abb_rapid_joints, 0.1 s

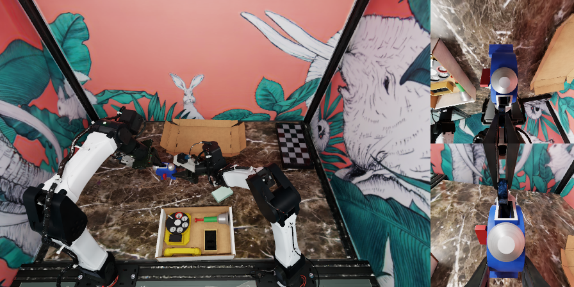R joints 36 115 67 24 -47 -29, 346 93 130, 10 95 -28, 98 -5 17, 32. L joints -15 97 95 -72 23 -104, 334 144 201, 13 -45 -88, 98 -4 17, 8. Camera -126 -58 870, 64 -1 -77, -1 -100 0
T_ROB_R: MoveAbsJ [36.2,115.1,67.3,24.1,-46.7,-28.7], vmax, fine, tool0;
T_ROB_R: g_MoveTo 32.1;
T_ROB_L: MoveAbsJ [-15.0,97.2,94.9,-71.5,23.3,-103.8], vmax, fine, tool0;
T_ROB_L: g_MoveTo 7.9;

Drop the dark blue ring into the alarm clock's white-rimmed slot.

T_ROB_R: g_MoveTo 10.1;
T_ROB_L: MoveAbsJ [-14.7,97.3,93.7,-70.2,23.9,-103.6], vmax, fine, tool0;
T_ROB_L: g_MoveTo 3.7;
